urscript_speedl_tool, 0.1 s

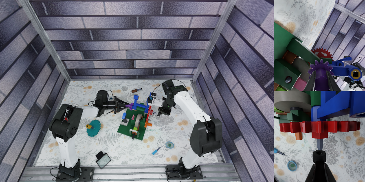R 155 741 431, -24 97 8, 33 0 94, 17. L -68 778 504, 95 26 18, 15 -87 47, 20. Camera 903, 0 78 63, 100 0 0

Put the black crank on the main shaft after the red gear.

speedl(in_tool([0.009, 0.003, -0.001, -0.02, 0.05, -0.02]), a=5) # right
rq_move(255) # right
speedl(in_tool([0.000, 0.000, 0.000, 0.00, 0.00, 0.00]), a=5) # left
rq_move(255) # left
